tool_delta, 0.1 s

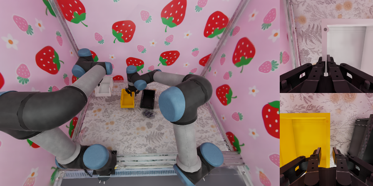R -61 801 628, 0 100 -1, 100 0 1, 26. L -351 677 642, 0 100 0, 100 0 1, 3. Camera 895, 0 78 63, 100 0 0

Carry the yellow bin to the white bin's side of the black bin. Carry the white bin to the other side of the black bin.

R501513458500501500540 L500500500500500500497
